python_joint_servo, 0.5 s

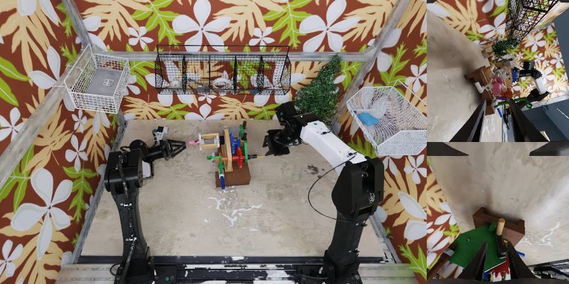R joints 16 113 102 -59 -13 94, 431 -138 160, 26 31 -91, -92 -20 -33, 33. L joints 9 135 68 81 81 -84, 475 210 136, 30 -95 4, -35 -8 93, 35. Camera -125 85 874, 64 -1 -77, -1 -100 0
right.servo_j([0.278, 1.967, 1.783, -1.022, -0.221, 1.643])
right.gripper.move(0.033)
left.servo_j([0.166, 2.359, 1.186, 1.419, 1.410, -1.463])
left.gripper.move(0.035)

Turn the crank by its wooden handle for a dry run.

right.servo_j([0.405, 1.578, 1.260, -0.454, -0.078, 0.859])
right.gripper.move(0.034)
